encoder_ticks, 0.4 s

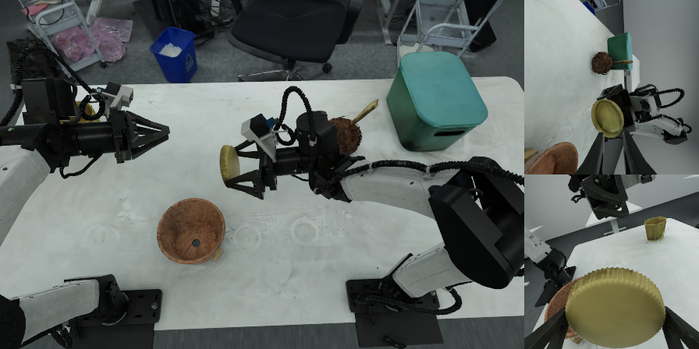R joints 36 91 42 32 -50 2, 250 34 178, 4 98 -19, 96 -9 -27, 91. L joints 3 74 58 -36 66 -32, 293 169 246, 29 -90 -33, -5 -35 93, 19. Camera -59 -8 728, 46 -3 -89, -4 -100 1
2463,3088,2528,2409,1476,2074,91,2078,2889,2708,1637,2794,1688,19

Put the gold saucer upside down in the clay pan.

2599,3031,2671,1997,1751,2113,84,2142,2922,2914,1241,2612,1983,20
